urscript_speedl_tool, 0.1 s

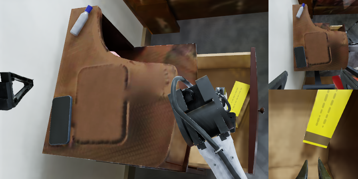R -107 1044 206, 10 99 12, 99 -8 -14, 16. L -440 400 191, 9 88 46, 99 -1 -17, 92. Camera 1196, -37 87 31, 92 39 0

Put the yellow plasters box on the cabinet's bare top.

speedl(in_tool([0.064, 0.028, 0.021, -0.33, 0.18, 0.38]), a=5) # right
rq_move(108) # right
speedl(in_tool([0.000, 0.000, 0.000, 0.00, 0.00, 0.00]), a=5) # left
rq_move(0) # left
